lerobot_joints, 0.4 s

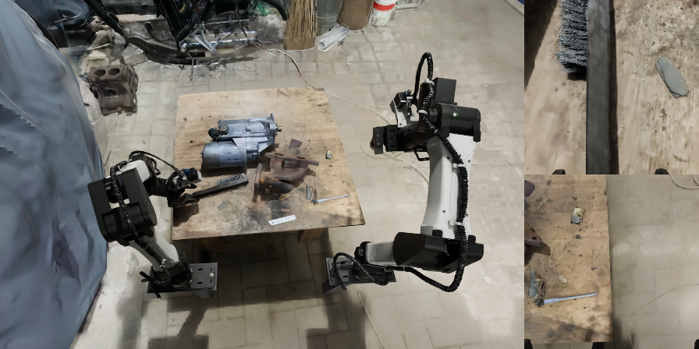R joints -12 78 99 -85 -5 -12, 277 -326 295, 44 -1 -90, 1 -100 1, 94. L joints 20 99 52 -51 44 99, 268 255 42, 14 -69 -71, -97 -24 4, 51. Camera -142 49 900, 48 -3 -87, -4 -100 1
{"right_j1.pos": -12.3, "right_j2.pos": 78.2, "right_j3.pos": 98.5, "right_j4.pos": -84.6, "right_j5.pos": -5.1, "right_j6.pos": -12.1, "right_grip.pos": 100, "left_j1.pos": 20.1, "left_j2.pos": 99.1, "left_j3.pos": 51.8, "left_j4.pos": -51.1, "left_j5.pos": 43.7, "left_j6.pos": 98.7, "left_grip.pos": 54}

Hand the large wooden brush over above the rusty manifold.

{"right_j1.pos": -12.3, "right_j2.pos": 78.2, "right_j3.pos": 98.5, "right_j4.pos": -84.6, "right_j5.pos": -5.1, "right_j6.pos": -12.1, "right_grip.pos": 100, "left_j1.pos": 16.7, "left_j2.pos": 100.4, "left_j3.pos": 48.0, "left_j4.pos": -39.6, "left_j5.pos": 44.8, "left_j6.pos": 92.0, "left_grip.pos": 53}
